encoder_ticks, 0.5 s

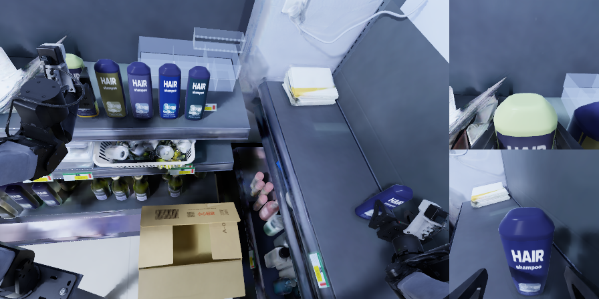R joints -46 95 33 45 -42 -10, 364 -516 134, 97 -4 -23, -6 -100 -5, 85. L joints -1 78 33 42 -22 -3, 413 369 241, 93 36 -4, 36 -93 2, 55. Camera -1 2 698, 58 -4 -82, 21 -96 20
1526,3134,2425,2556,1574,1931,85,2032,2935,2428,2529,1795,2013,55

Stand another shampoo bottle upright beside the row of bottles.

1562,3178,2480,2597,1610,1949,85,2026,2939,2408,2546,1808,2014,14
